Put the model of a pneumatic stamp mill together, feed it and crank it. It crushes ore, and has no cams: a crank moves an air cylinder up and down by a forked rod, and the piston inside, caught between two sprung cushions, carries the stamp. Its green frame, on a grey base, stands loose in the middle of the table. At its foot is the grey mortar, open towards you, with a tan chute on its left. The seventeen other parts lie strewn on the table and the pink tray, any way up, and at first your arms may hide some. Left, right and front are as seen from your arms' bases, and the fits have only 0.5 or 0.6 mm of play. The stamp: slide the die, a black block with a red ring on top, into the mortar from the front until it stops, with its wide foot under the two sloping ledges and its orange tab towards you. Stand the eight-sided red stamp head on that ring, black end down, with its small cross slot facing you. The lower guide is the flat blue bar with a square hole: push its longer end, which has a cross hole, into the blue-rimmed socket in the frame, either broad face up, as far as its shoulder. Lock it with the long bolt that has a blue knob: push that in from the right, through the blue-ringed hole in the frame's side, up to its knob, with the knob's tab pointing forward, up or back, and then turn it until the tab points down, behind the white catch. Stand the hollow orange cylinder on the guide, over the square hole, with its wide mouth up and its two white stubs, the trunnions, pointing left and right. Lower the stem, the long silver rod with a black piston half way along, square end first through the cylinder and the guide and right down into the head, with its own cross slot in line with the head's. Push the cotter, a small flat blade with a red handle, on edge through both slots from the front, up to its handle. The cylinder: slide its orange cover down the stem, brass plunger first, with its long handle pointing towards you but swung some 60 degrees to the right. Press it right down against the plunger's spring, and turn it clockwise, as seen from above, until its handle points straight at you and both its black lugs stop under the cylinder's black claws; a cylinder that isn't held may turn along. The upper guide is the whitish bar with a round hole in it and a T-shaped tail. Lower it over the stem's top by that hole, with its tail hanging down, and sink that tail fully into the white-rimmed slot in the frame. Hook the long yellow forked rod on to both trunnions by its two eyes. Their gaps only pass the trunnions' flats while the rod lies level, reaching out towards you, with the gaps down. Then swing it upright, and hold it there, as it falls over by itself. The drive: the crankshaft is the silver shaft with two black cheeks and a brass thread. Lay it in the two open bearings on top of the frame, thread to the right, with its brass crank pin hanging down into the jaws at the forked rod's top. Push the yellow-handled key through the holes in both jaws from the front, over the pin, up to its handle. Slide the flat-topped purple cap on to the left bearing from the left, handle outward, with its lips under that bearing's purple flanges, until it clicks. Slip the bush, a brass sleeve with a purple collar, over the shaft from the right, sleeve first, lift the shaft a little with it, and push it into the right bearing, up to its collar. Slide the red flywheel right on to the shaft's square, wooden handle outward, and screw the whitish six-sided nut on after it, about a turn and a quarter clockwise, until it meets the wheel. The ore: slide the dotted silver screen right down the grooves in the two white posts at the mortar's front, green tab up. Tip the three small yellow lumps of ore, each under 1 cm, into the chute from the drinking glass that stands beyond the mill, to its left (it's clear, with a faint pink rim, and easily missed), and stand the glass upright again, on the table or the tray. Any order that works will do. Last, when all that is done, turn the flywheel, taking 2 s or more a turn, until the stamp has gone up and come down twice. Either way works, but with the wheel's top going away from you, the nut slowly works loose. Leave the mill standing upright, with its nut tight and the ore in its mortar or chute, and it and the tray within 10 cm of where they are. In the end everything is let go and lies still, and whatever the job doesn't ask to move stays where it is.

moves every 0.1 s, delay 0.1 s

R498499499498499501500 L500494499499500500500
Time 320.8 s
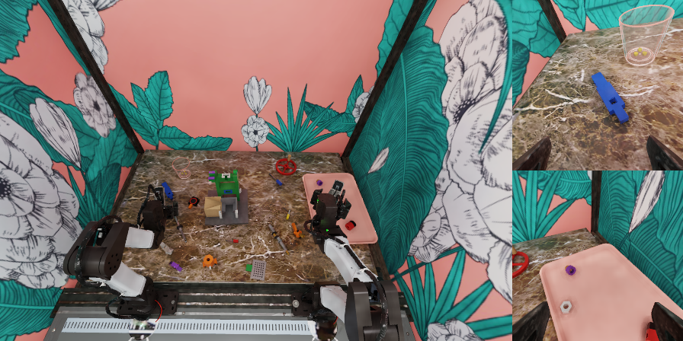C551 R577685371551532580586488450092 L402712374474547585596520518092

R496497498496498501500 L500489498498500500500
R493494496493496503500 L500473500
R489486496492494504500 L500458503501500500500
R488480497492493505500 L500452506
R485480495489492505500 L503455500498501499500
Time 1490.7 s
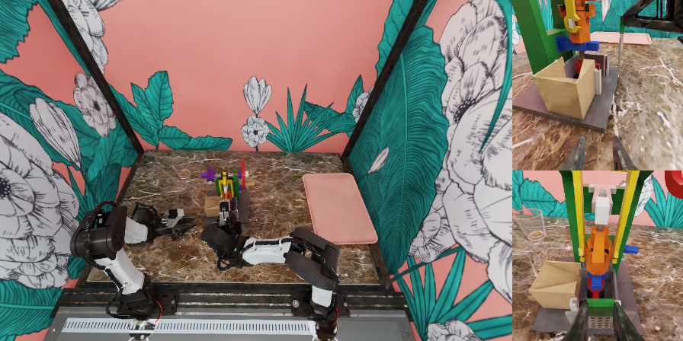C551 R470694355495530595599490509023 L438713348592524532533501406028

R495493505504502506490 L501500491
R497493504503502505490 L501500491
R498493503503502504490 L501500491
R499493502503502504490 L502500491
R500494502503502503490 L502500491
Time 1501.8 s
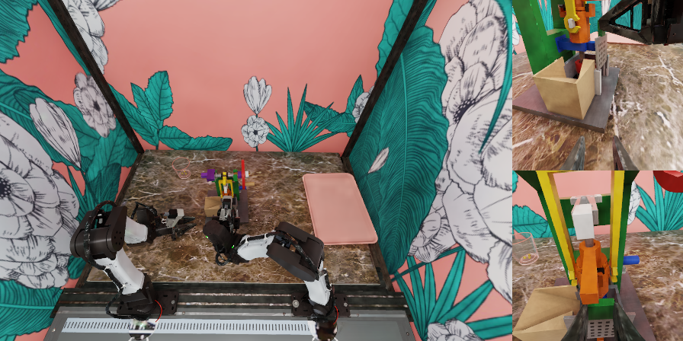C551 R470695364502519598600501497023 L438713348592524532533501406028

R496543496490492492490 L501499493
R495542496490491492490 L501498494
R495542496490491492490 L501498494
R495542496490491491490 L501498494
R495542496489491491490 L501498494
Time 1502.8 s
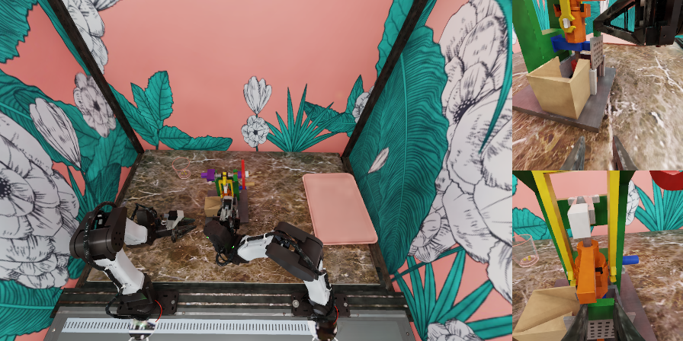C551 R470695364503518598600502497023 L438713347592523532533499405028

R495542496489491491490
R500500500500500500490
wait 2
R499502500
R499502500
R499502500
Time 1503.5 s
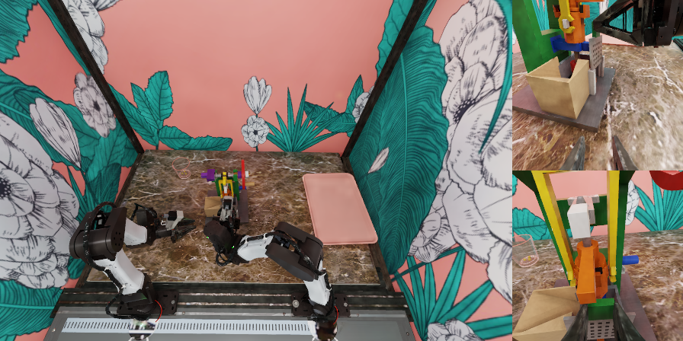C551 R470695364503518598600502497023 L438713346592523531532499405028

R499502500
R499502500
R499502500
R499502500
hold
R500500500
R500500500500500500490
hold
hold
hold
hold
hold
R500504499499500499490
R501509499498499498490
R500512499497498497490
R500515499496498496490
R499518498495497495490
R499521498495496495490
R498524498494496495490
R497526498494495494490
R497530497493494493490
R496533497492493493490
R496533497492493493490
R496536497491493492490
R496539497491492492490
R495540496490492491490
R495542496490491491490
R495544496489491490490
R495544496489491490490
R495544496489491490490
R495543496489491490490
R495543496489491490490
R495543496489491490490
R494543495489491490490
R495543495489491490490
R495542496489491490490
R495542496489491490490
R495541495489491490490
R495541495490491491490
R495541495490491491490
R495541495490491491490
R495541495490491491490
R495541495490491491490
R495541495490491491490
R495541495489491491490
R495541495489491491490
R495541495490491491490
R500500500500500500490
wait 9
R500500500
hold
hold
hold
hold
hold
hold
R499500500501499499490
R499499499501498498490
R498499498503496496490
R496498498504494494490
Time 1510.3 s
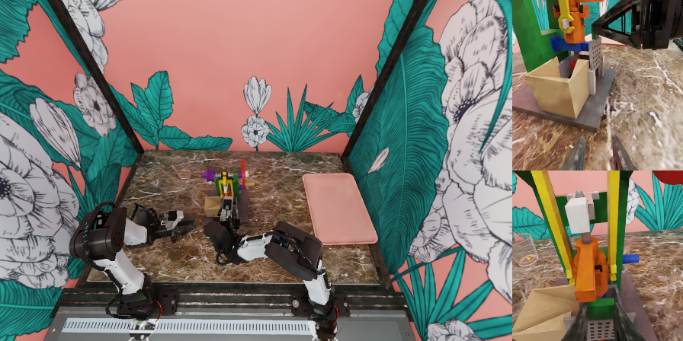C551 R470696364502518598600502497023 L438713346592523531532499405028

R496498497505493493490
R495497497505493492490
R495497497504493492490
R495497498503494492490
R496497498502495493490
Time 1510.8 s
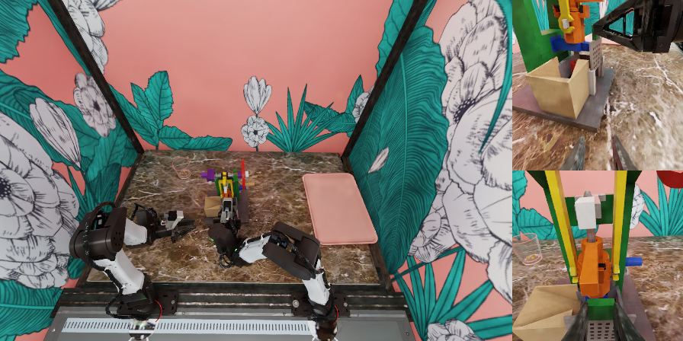C551 R470696363498514599600499502023 L438713346592523531532499405028

R496497498502497494490
R497498497502497495490
R497498497501497496490
R498498498501498496490
R498498497501498496490
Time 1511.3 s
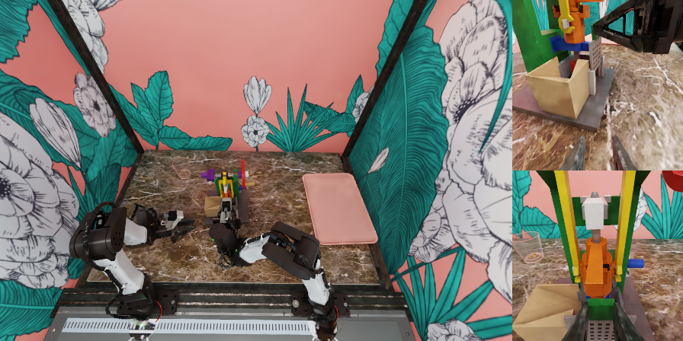C551 R469696363497513599600497504023 L438713346592523531532499405028

R498498497501498497490
R498498497501498497490
R498498497501498497490
R498498497501498497490
R498498497501498497490
R498498498501498497490
R499498499501499497490
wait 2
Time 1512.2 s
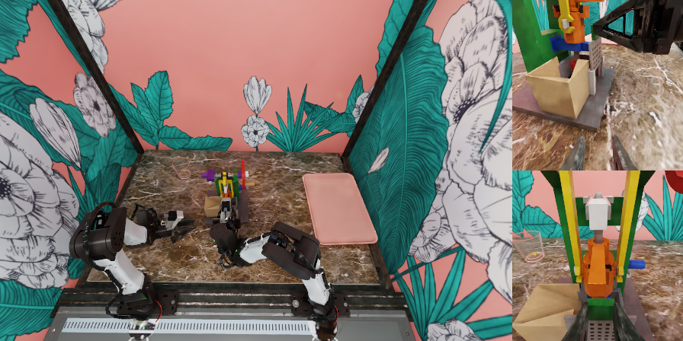C551 R469696363496513599600496505023 L438713346592523531532499405028

hold
hold
hold
R500501499
R500502498502500499490
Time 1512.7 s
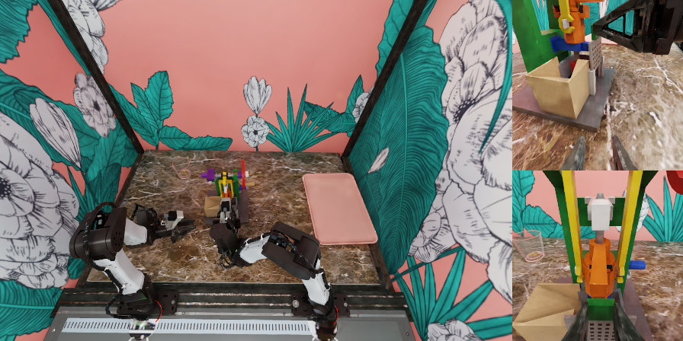C551 R469696363495512599600495505023 L438713346592523531532499405028

R500505498
R500507498503499499490
R499508498
R499510498
R499510499
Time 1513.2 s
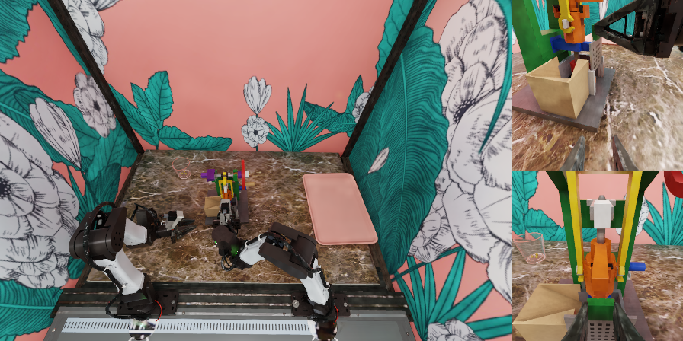C551 R469696363495508599600494506023 L438713346592523531532499405028

R499509499
R500509500
R500509500
R500509500
R500509500
R500509500
R500509500
R500509500
R500509500
R500508500
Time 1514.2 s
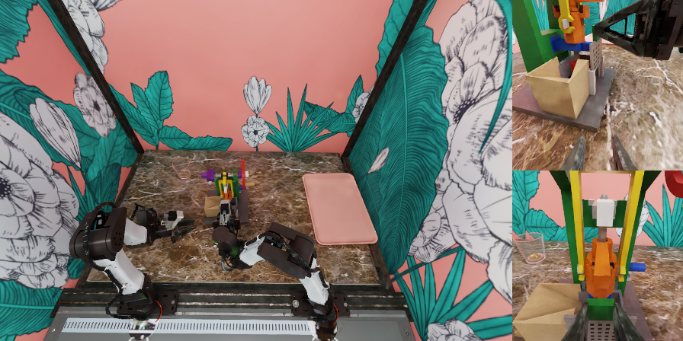C551 R469697362495508600600493506023 L438713346592523531532499405028

R500507500
R500507500
R500506500
R500506499
R500505499
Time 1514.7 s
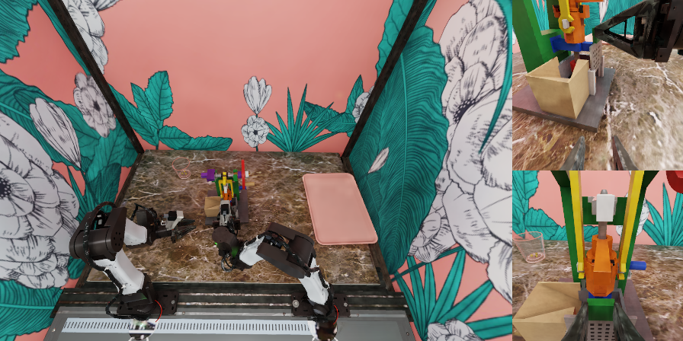C551 R469697362495508600600493506023 L438713346592523531532499405028

R500505499
R500504499
R500504499
R500504499
R500504499
R500504499
R500504499
R500503499
R500503499
R500502499
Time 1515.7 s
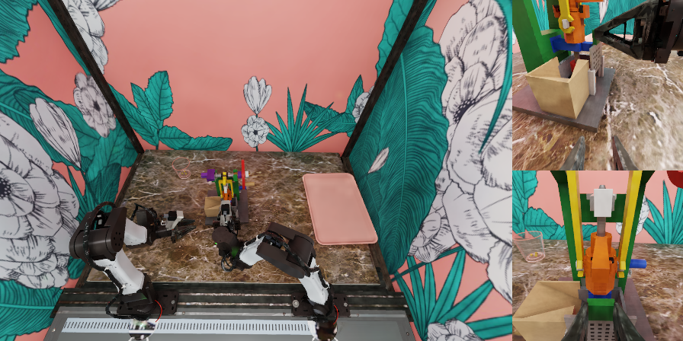C551 R469698363495509599600494506023 L438713346592523531532499405028

R499502499
R499502499
R499502499
hold
R500502499
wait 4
R500503499
R499505499
R500507499
R500509499
R500510499
R499511499
R499510500
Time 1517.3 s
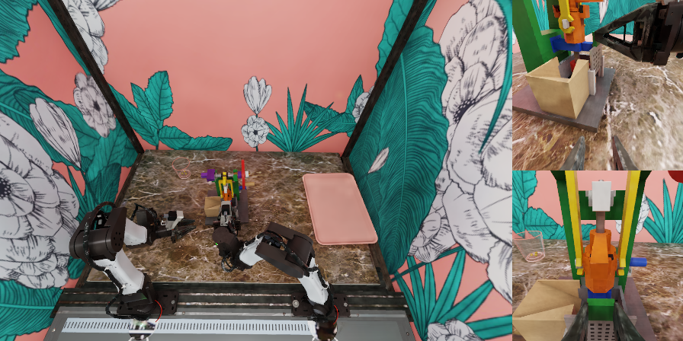C551 R469699363495508599600495506023 L438713346592523531532499405028

R499508499
R499506499
R499505499
R500504499
R500504500
R499504499
R500504500
R500504499
R500504499
R500503499
R500503500
R500503500
R500503499
R500503499
R500505499
R499507499
R499509499501499499490
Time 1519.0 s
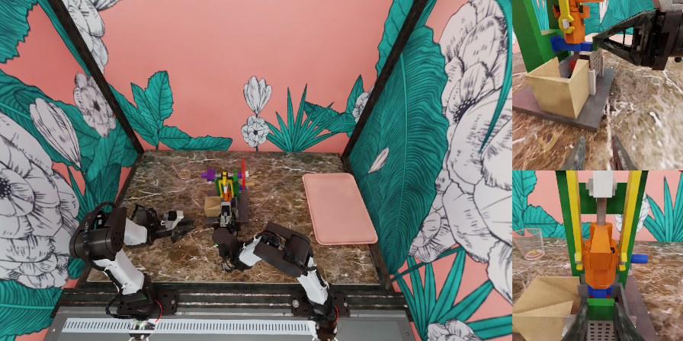C551 R469701362495509599600494506023 L438713346592523531532499405028

R499510499
R499509499
R499507499
R499504499
R499503500
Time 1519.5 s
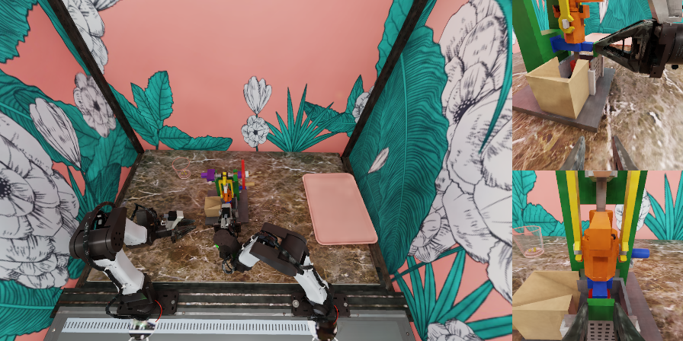C551 R469704362495508600600495506023 L438713346592523531532499405028

hold
hold
hold
R499502500
R499504500
R499506500
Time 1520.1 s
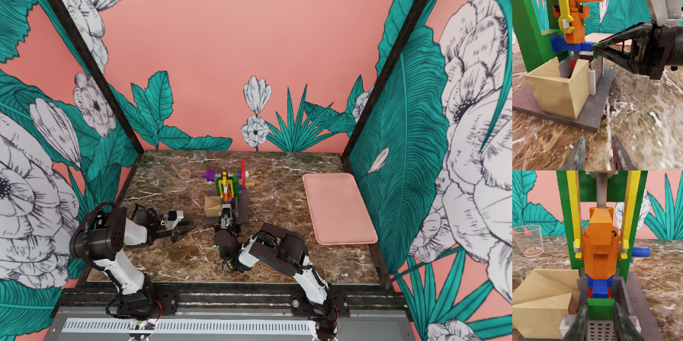C551 R469704362494508600600494506023 L438713346592523531532499405028

R499507500
R499508500
R499508500
R499506500
R499504500
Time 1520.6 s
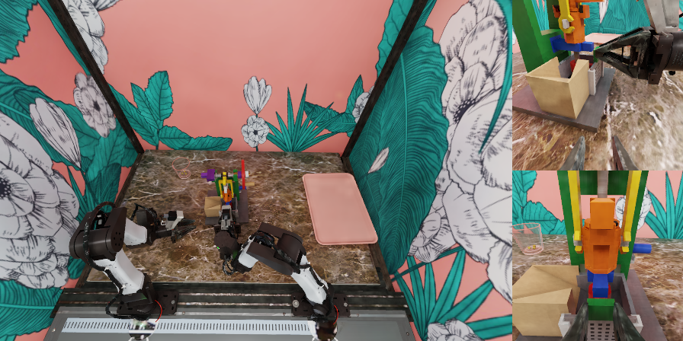C551 R469706362494508600600494506023 L438713346592523531532499405028

hold
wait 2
R500501500499499500515
R500500500500500500515
R500500500500500500514
R503490502502504504500
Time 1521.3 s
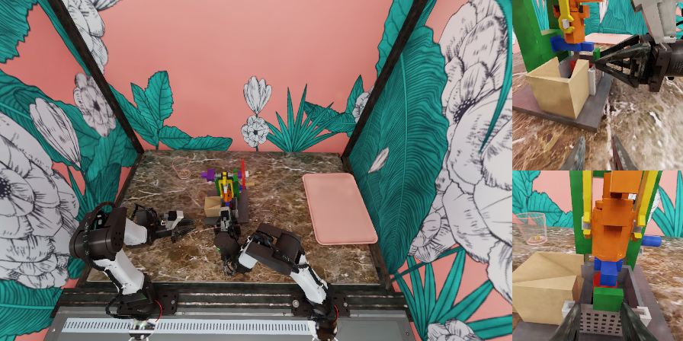C551 R467710361490511599599490511037 L438713346592523531532499405028

R506485504503505505500
R506481504504505507500
R506480504504506508500
R506479505505506508500
R506478505505506508500
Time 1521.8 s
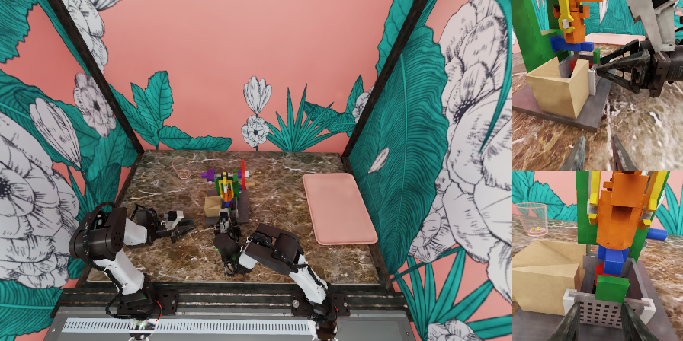C551 R467713361489513599598486513038 L438713346592523531532499405028

R506478505505506509500
R506478505505506509500
R506478505505506509500
R506478505505506509500
R506477505505506509500
R506478505505506509500
R500500500500500500500
hold
R500498501
R503487503503504504500
R504477505505506508500
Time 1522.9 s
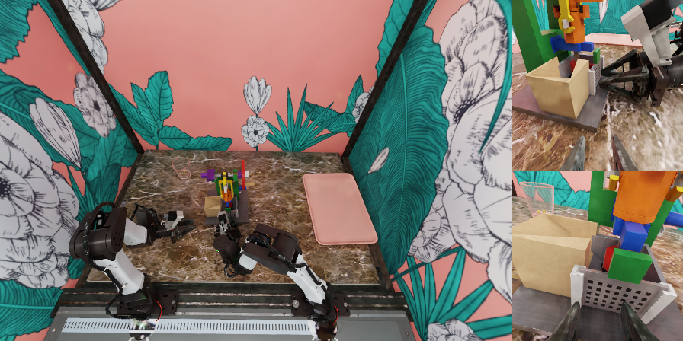C551 R466719359484519597596480520038 L438713346592523531532499405028

R505474505506507509500
R505474506506507509500
R506473506506508509500
R506473506506508509500
R506473506506508509500
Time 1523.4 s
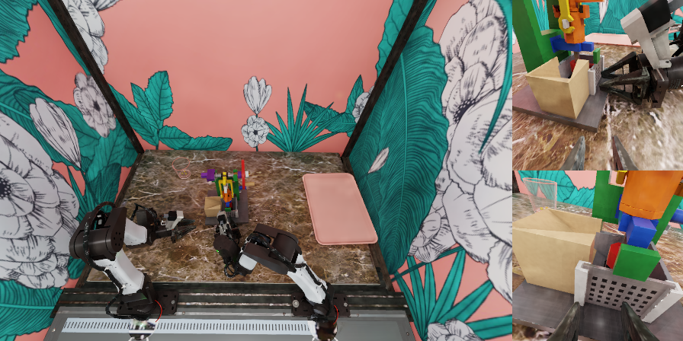C551 R465720359483520596595480521038 L438713346592523531532499405028

R506472506507508509500
R506472506507508510500
R506472506507508510500
R506472506507508510500
R506472506507508510500
R506472506507508510500
R504479505505506507500
R501492502502502503500
R500500500500500500500
hold
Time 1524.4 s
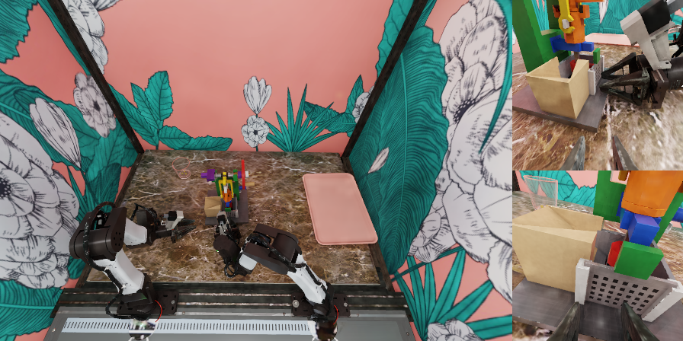C551 R465721358482521596595479523038 L438713346592523531532499405028

R502495502502502501500
R503494502502503501500
R503494502502503501500
R504494502502503501500
R504494502502503501500
R503494502502503501500
R503494502502503501500
R503494502502503501500
R504494502502503501500
R504494502502503501500
R503495502502503501500
R503495502502503501500
R503495502502503501500
R503490499501503501500
R504485496501503501500
R504480490501503501500
R504474485502503501500
R505466484502504503500
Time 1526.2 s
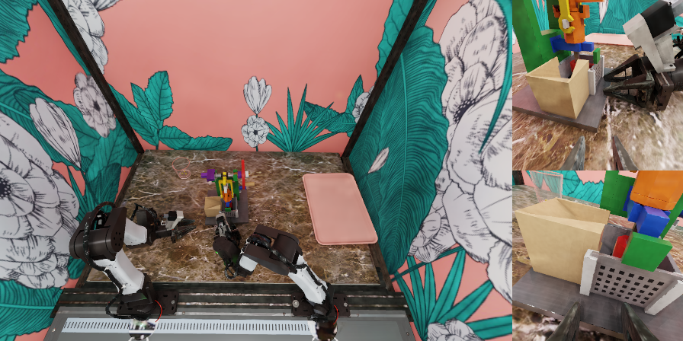C551 R465722356480524595594476526038 L438713346592523531532499405028

R506458487504505505500
R507452491505507508500
R507453494505508509500
R508460497505509508500
R508466499505508508500
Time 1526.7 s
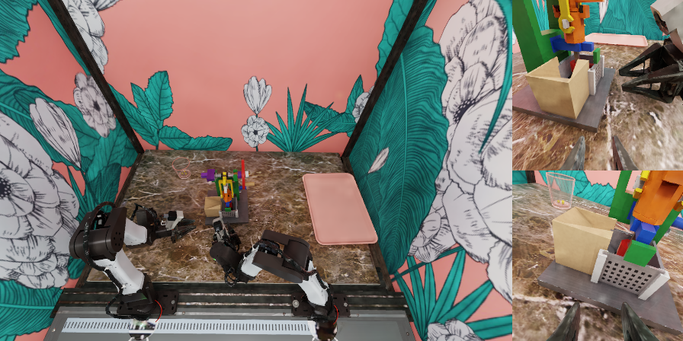C551 R464716348477526594592474529038 L438713346592523531532499405028

R509471502505508508500
R508472504505508508500
R507471505505508509500
R506470506505508509500
R505469506505508510500
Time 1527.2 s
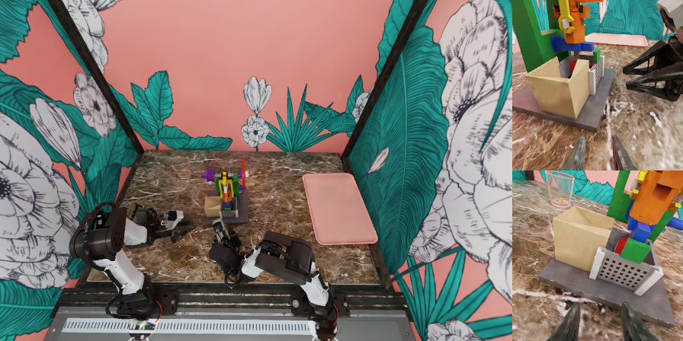C551 R465716347478527594591472529038 L438713346592523531532499405028

R505469506505507510500
R504468506506507510500
R504468506506507510500
R504468506506507510500
R504468506506507510500
R504468506506507510500
R504468506506507510500
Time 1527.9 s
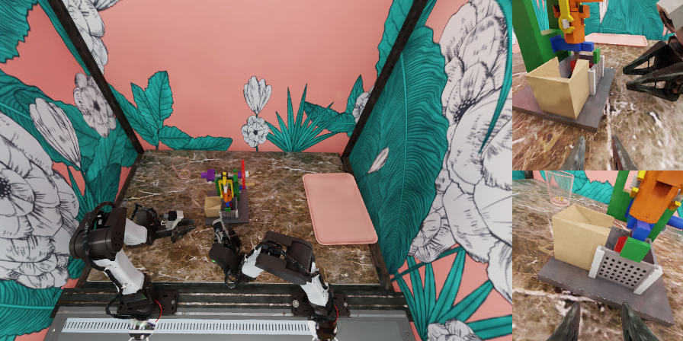C551 R465716347479527594592472529038 L438713346592523531532499405028

R503471505505507510500
R502479504504505508500
R501489503502503505500
R500495502502502503500
R499496502501502503500
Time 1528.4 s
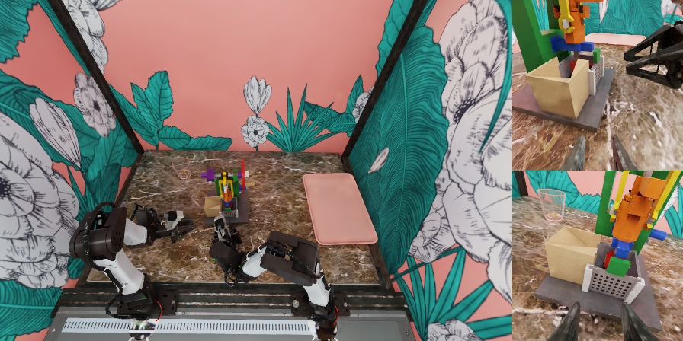C551 R466709348482522596594477523038 L438713346592523531532499405028

R499496502501501503500
R499497501
R498497501
R499497501
R499497501
R499497501
R499497501
R499497501
R499497501
R499498501
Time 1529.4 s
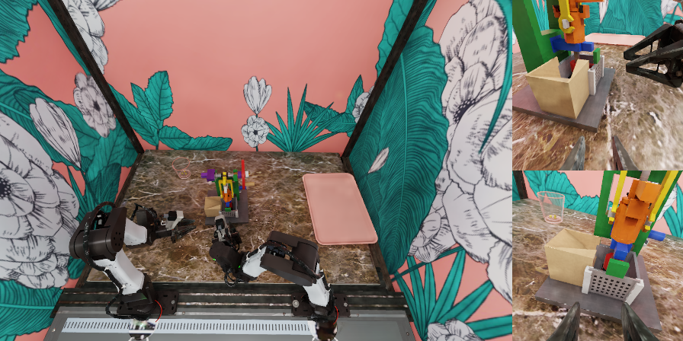C551 R466709349482521596595478523038 L438713346592523531532499405028

R499498501
hold
hold
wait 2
R499499504499499502500 L495501509499497500540
R499498507497496503500 L490501518499495501540
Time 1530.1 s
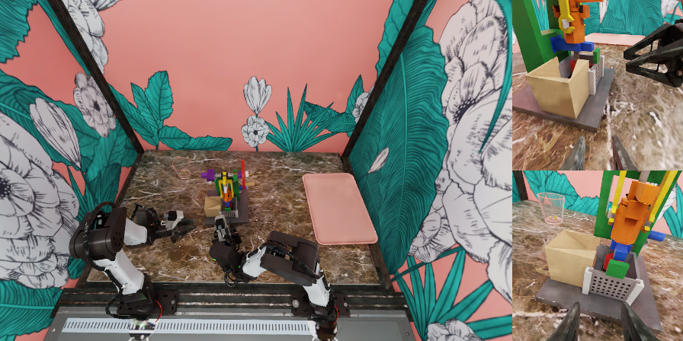C551 R466708349482521596595479522038 L438713346592523531532499405037

R500499507494493505500 L484501531500492501540
R502500507491491506500 L479502541501490502525
R505505505489489504500 L478503545502489502516
R507514501487488502500 L476502546502489502500
R507520497485486501500 L474501546502489501500
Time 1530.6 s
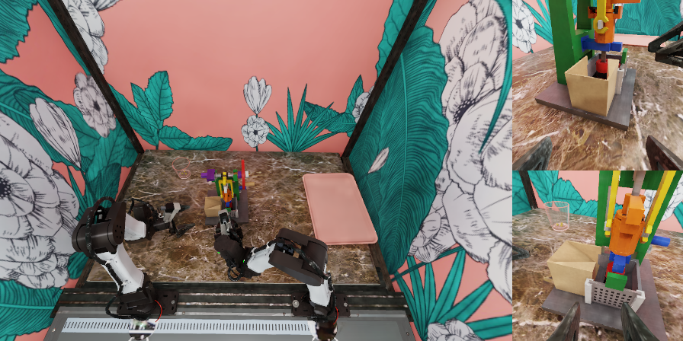C551 R467704351474524594595489529038 L432713357589522539540500409091

R507523495483486501500 L473500547502488500500
R505520495487489501500 L480501533501491500500
R504517494487489502500 L480501532501491500500
R504518492486488503500 L476499535501490500500
R507517491484487504500 L470500542502488499500
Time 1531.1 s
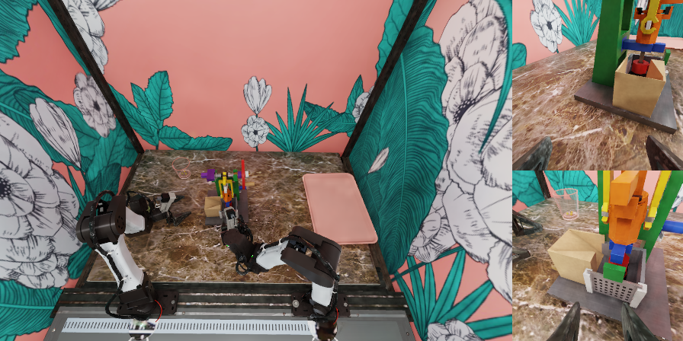C551 R469707351462534586591499541038 L425713370585521549550501413091

R505513493487490503500 L477500533502490500500
R504513490487489503500 L477501531502490499500
R504515487486488503500 L474499533502490498500
R508516486484488504500 L467499540503488498500
R509514485483488505500 L462499541504487498500
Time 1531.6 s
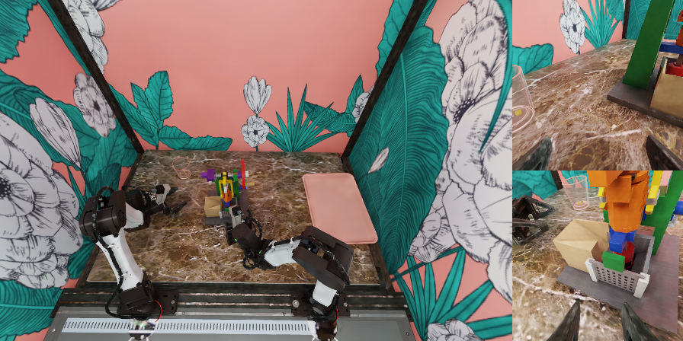C551 R472708349451542576586511549038 L416713381580518558559501419091

R508513482482487506500 L462498539505487497500
R508514480482487506500 L463498537505487497500
R509515476480486507500 L462498535505487496500
R510514473478485508500 L461497535506487496500
R508513475482487506500 L469496527505490497500
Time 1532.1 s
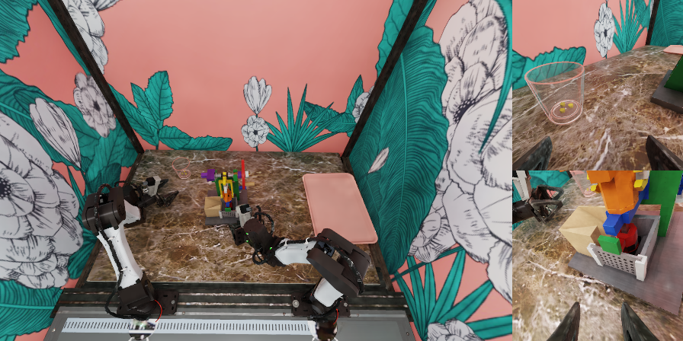C551 R476708345439549562579529554038 L403714394572512569569501428091

R508511472480487507500 L475497525505491497500
R510510467479485508500 L481496524505492497500
R514509463476484509500 L497503526501494497500
R515507460474484510500 L511510526496496496500
R513505456473483511500 L513510521495497497500
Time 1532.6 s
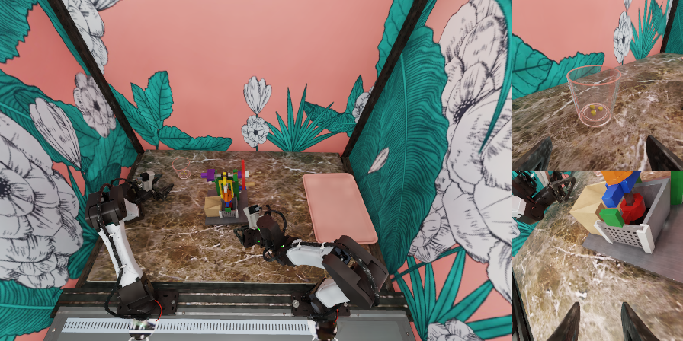C551 R482707339427551545568550554038 L396713402567507574574500433091

R514505453472483512500 L513511518495498497500
R514503454472483512500 L504509513496497498500
R514499455472483513500 L498507509498496499500
R508485470477485515500 L496504507499496500500
R503474483483487517500 L496502506500497500500
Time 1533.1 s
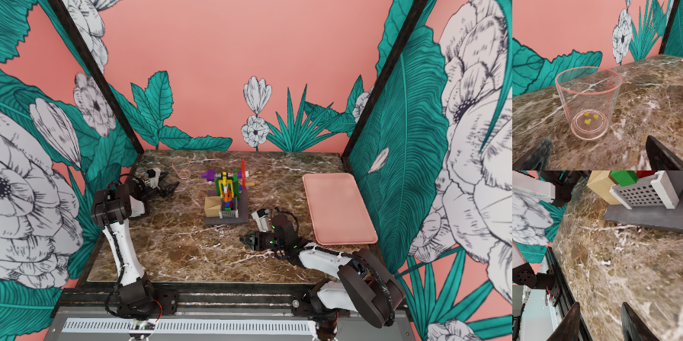C551 R488703329414546521551573545038 L402714406569509572573496432091

R499467493487488517500 L497501505
R498465507489491517500 L497500505
R497461520490493518500 L498500504
R498466526490495516500 L498500504
R501470528490496515500 L498500503
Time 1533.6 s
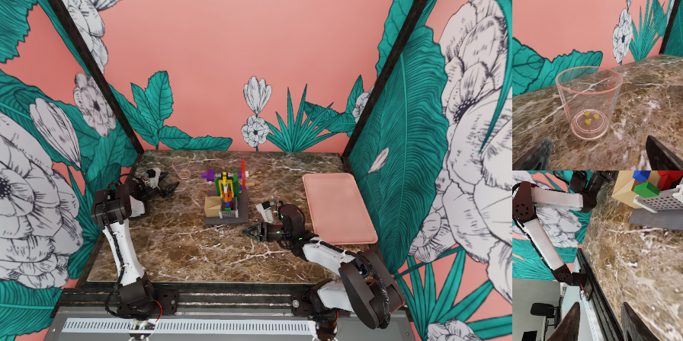C551 R490691333406531512534587535038 L402714406568509572573496432091

R503471528491496514500 L498500503
R505471529492496513500 L498500503
R508472530493496512500 L498500503
R511474530493496511500 L497499503501498500500
R512479527493496509500 L497499503
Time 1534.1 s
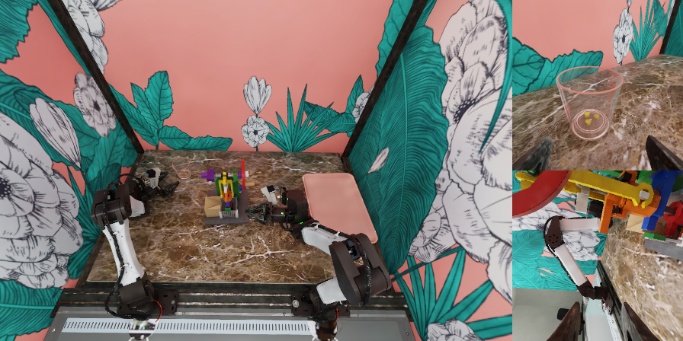C551 R492681348402518513520595525038 L401714406568509573573496432091

R515482527493495509500 L497498502
R518484527493495508500 L498498502502498501500
R520485529493495508500 L498498502503498501500
R523486529493495507500 L497497502503498502500
R524488527493494506500 L497497502503499502500
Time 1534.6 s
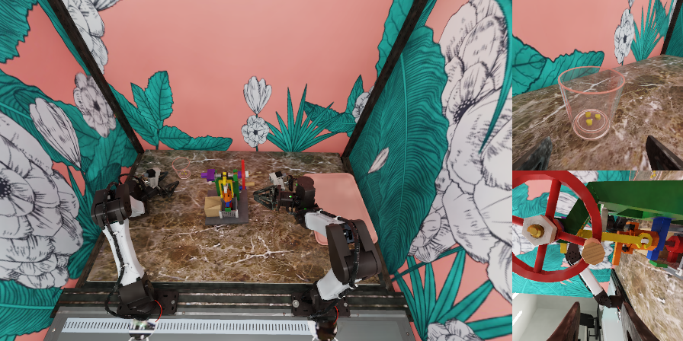C551 R500673363401508514511598517038 L401714407568509573574496433091

R521492520494494504500 L498497502503499501500
R518497517494494503500 L497496502503499502500
R514501514493494503500 L497496502504499502500
R510504510494495502500 L497496502504499502500
R501506506495497501500 L497495502504499502500
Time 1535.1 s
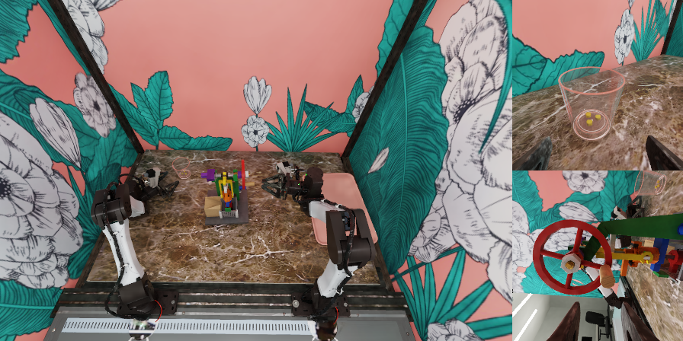C551 R507669372401503512505599511038 L401714407568508573574496433091

R493505502497497500500 L496495502504499502500
R489504502 L496495502504499502500
R488505502498498500500 L496495502504499502500
R488508503 L496495502504499502500
R490509504497500500500 L496495502504499502500
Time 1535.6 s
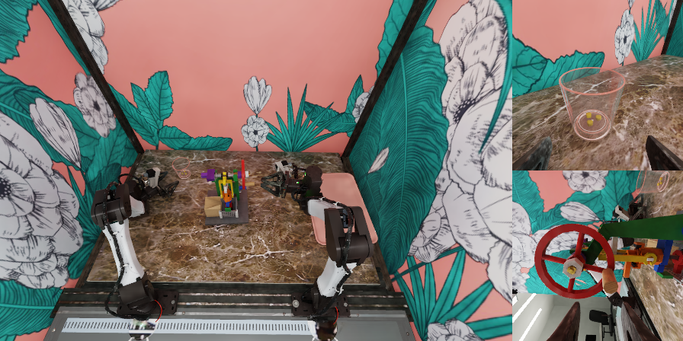C551 R505668373401502510503600509038 L401714407567508573574496433091

R492510501496499499500 L496495502504499502500
R494509498496498499500 L497496502504499502500
R496509497496498499500 L498497502503499501500
R498509498497498499500 L499498502
R498509498497498499500
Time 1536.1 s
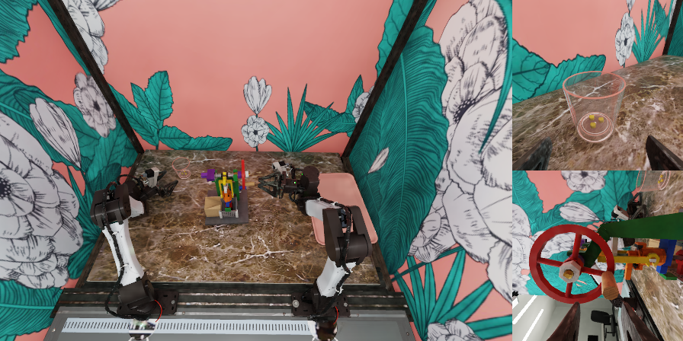C551 R503668373401502511503600508038 L400713407567506574574500433091

R498509498497498499500
R498509498497498499500 L499501501
R498509498497498499500 L499502501
R498509498497498499500 L500502501
R499508498497499499500 L500502501
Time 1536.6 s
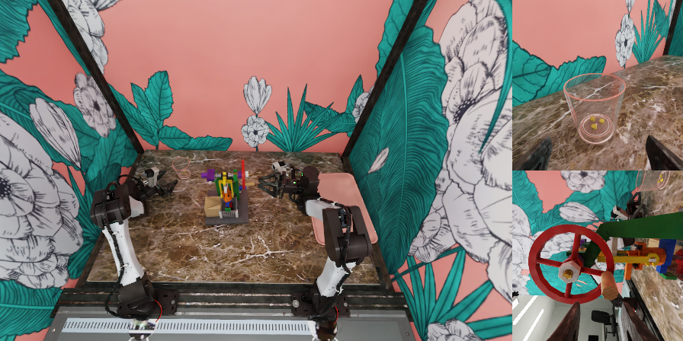C551 R503669373401503510503600507038 L400712407567506574575501433091

R499507498 L500502501
R500506499 L500502501
R500505499 L500502501
R500505499 L500502501
R500504499 L500502501
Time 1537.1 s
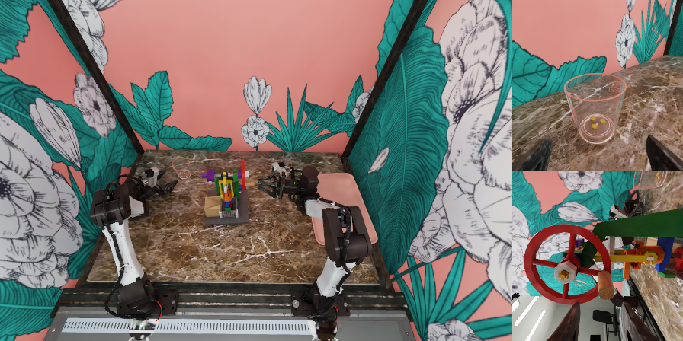C551 R503670373401503510504600505038 L400712407566506575575501434091

R500504499 L500503500
R500504499 L500503500
R500504499 L501503499
R500504499 L500502500
R500504499 L500501500
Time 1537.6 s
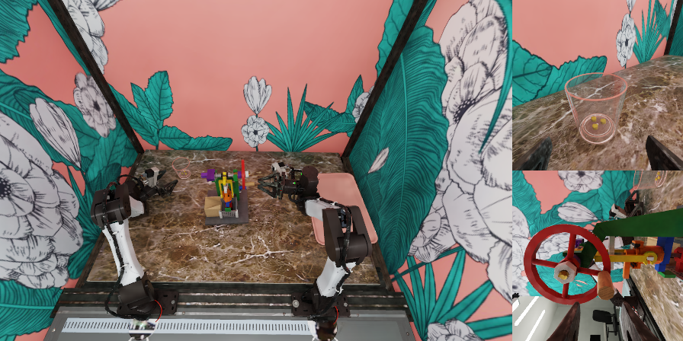C551 R503670373401503510504600505038 L400712407566506575575501434091

R500504499
R500504499
R500504499
R500503499
R500502500
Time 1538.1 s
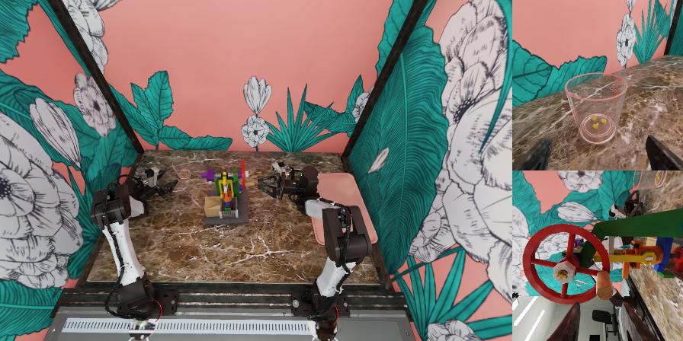C551 R503670373401504510504600505038 L400712407566506575575501434091

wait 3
L503501503
L505501506
L504501506
L504502506
L507502507
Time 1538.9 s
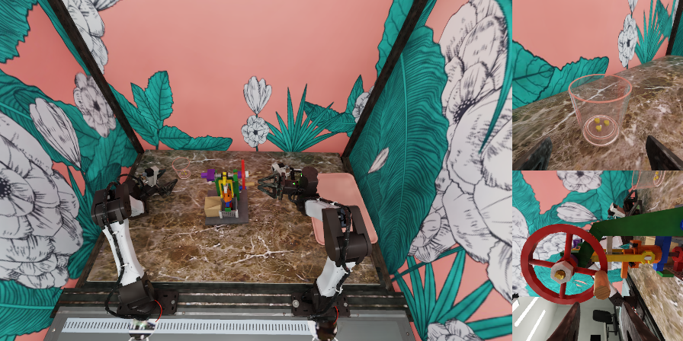C551 R503671373401504510504600505038 L399712408566505575575502434091

L509503508
L508502508
L507503507
L506503506
L505503504
